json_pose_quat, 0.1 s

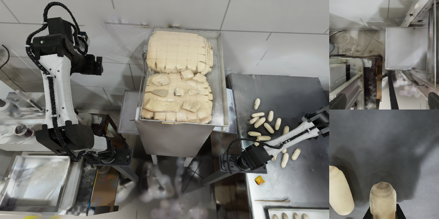R 211 -721 35, 0 3 -100, -40 -92 -2, 21. L 273 363 487, 45 2 -89, 1 -100 -2, 94. Camera -183 43 1047, 46 2 -89, 5 -100 0
{"right": {"position": [0.211, -0.721, 0.035], "rotation": [0.013, -0.979, 0.203, 0.004], "gripper": 0.021}, "left": {"position": [0.273, 0.363, 0.487], "rotation": [0.009, -0.973, -0.005, -0.232], "gripper": 0.094}}

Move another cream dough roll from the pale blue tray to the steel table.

{"right": {"position": [0.213, -0.725, 0.019], "rotation": [0.007, -0.979, 0.203, 0.000], "gripper": 0.019}}
